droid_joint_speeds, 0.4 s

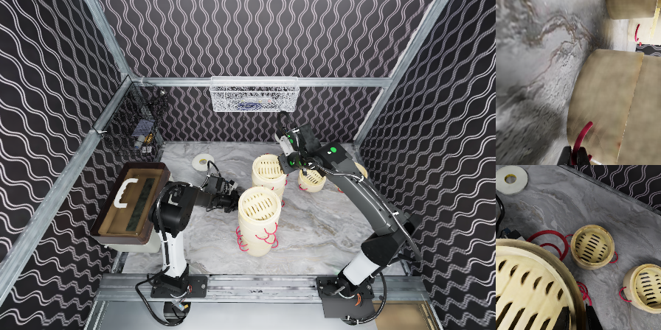R joints 35 96 109 -62 7 3, 369 -77 303, 58 27 -77, 46 -88 4, 14. L joints -10 114 50 8 56 -40, 332 64 26, 8 -88 -47, 7 -47 88, 6. Camera -115 57 895, 62 0 -79, 0 -100 0

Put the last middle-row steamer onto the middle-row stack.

[0.00, 0.03, -0.02, -0.02, 0.01, 0.01, 1.00, 0.00, 0.00, 0.00, 0.00, 0.00, 0.00, 0.95]
